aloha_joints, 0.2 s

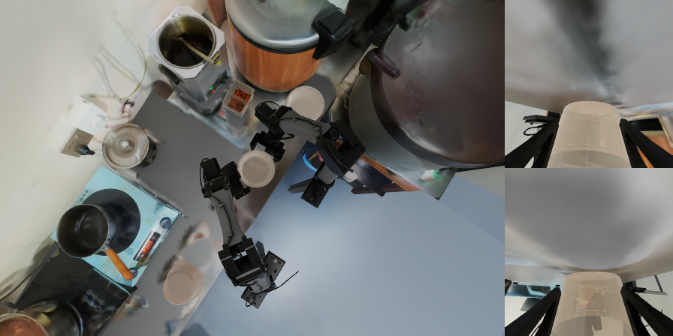R joints -11 98 54 -52 -33 73, 265 -184 40, 3 57 -82, -100 -3 -6, 87. L joints -34 118 85 -51 31 -98, 286 -65 45, -22 -46 -86, 88 -47 2, 88. Camera 205 -9 1055, 7 -11 -99, -85 -53 0
[-0.597, 2.061, 1.483, -0.891, 0.542, -1.708, 0.96, -0.201, 1.703, 0.943, -0.908, -0.580, 1.281, 0.94]

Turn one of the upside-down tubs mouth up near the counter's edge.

[-0.624, 2.113, 1.463, -0.819, 0.572, -1.735, 0.95, -0.183, 1.742, 0.898, -0.857, -0.623, 1.328, 0.94]
